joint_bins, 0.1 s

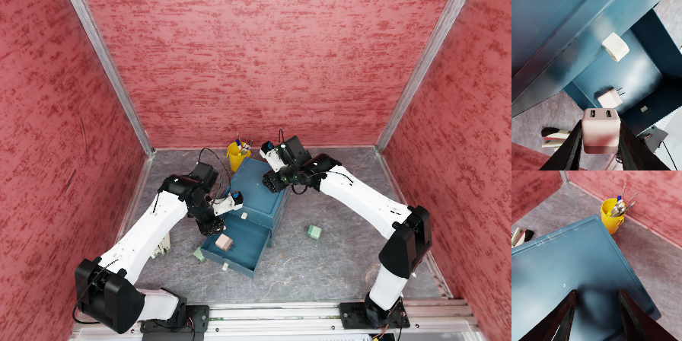R joints 39 102 97 -45 -1 0, 371 -2 235, 51 40 -76, 63 -78 1, 54. L joints -23 77 73 -73 10 40, 226 176 184, 12 -24 -96, -90 -43 0, 40. Camera -141 57 880, 65 -1 -76, -2 -100 0

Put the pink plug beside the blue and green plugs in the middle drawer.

128 128 128 128 128 128 155 118 128 126 130 126 132 0
